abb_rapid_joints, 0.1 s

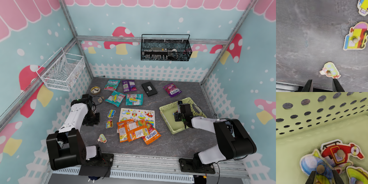R joints 14 88 32 4 11 2, 341 -252 29, 62 -4 -78, 10 -99 12, 24. L joints 15 74 52 -68 0 0, 190 355 101, 0 0 -100, 26 -97 0, 28. Camera -117 55 833, 64 3 -77, 6 -100 1
T_ROB_R: MoveAbsJ [13.9,88.4,32.1,3.8,10.6,2.3], vmax, fine, tool0;
T_ROB_R: g_MoveTo 24.3;
T_ROB_L: MoveAbsJ [14.7,73.7,51.6,-67.8,0.4,0.1], vmax, fine, tool0;
T_ROB_L: g_MoveTo 28.5;

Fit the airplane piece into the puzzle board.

T_ROB_R: MoveAbsJ [13.6,90.9,33.8,4.8,9.2,1.6], vmax, fine, tool0;
T_ROB_R: g_MoveTo 25.3;
T_ROB_L: g_MoveTo 28.0;
